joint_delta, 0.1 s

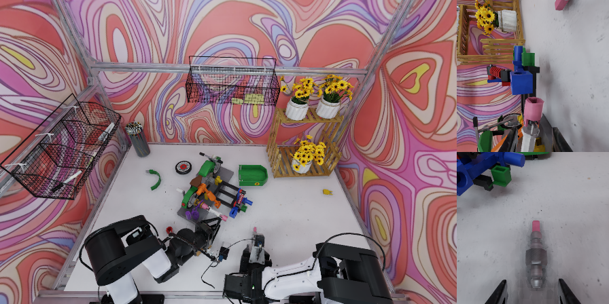R joints 83 96 35 -26 60 88, 173 -98 33, 86 -8 -50, -11 -99 -2, 44. L joints -50 101 12 75 -8 85, 254 40 66, 72 -64 -25, -23 12 -97, 29. Camera -90 15 818, 70 -1 -72, 0 -100 2

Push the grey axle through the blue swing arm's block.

R466509482579493435501 L500499500500500500502
